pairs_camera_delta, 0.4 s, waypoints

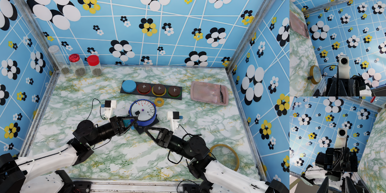R 10 129 683, -90 -43 11, 0 25 97, 25. L -41 91 708, 91 -38 16, 4 -31 -95, 4. Camera 884, 1 -56 -83

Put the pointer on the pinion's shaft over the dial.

R: position x=+0 y=+0 z=+0 rotation rx=-0.1 ry=+0.1 rz=+0.0 grip=+1 | L: position x=-2 y=-2 z=-17 rotation rx=+3.3 ry=+2.6 rz=-0.3 grip=-4
